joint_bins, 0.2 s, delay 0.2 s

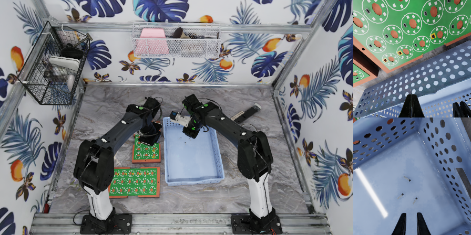R joints 33 122 103 -56 -5 -31, 391 -32 90, 16 23 -96, 90 -44 4, 15. L joints -24 107 87 -62 13 -90, 329 116 112, 2 -25 -97, 90 -41 12, 2. Camera -110 43 981, 55 -2 -84, 0 -100 2

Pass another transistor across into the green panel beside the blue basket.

129 142 146 113 132 132 41 124 132 128 128 120 99 0
